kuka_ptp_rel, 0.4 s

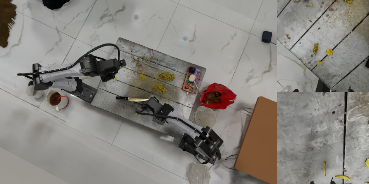R joints 76 99 65 -55 1 -15, 71 -104 52, 1 3 -100, 100 3 1, 14. L joints -53 66 66 -74 -8 -10, 153 237 187, 28 -13 -95, -66 -75 -9, 50. Camera -85 -43 1428, 16 8 -98, 44 -90 0

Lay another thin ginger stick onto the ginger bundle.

R: PTP_REL {A1 0.02, A2 1.66, A3 -4.01, A4 5.71, A5 0.19, A6 -0.01}
R: GRIP(15.1)
L: GRIP(50.5)
